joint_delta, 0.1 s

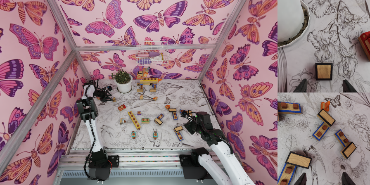R joints 10 37 36 -47 0 -33, 214 -268 148, 64 11 -76, 55 -75 36, 49. L joints 15 142 124 -71 44 90, 494 319 62, 19 -67 -72, -96 -27 0, 48. Camera -121 59 908, 62 1 -79, -1 -100 -2

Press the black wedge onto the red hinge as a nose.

R494500499500493495501 L499495485525501492501
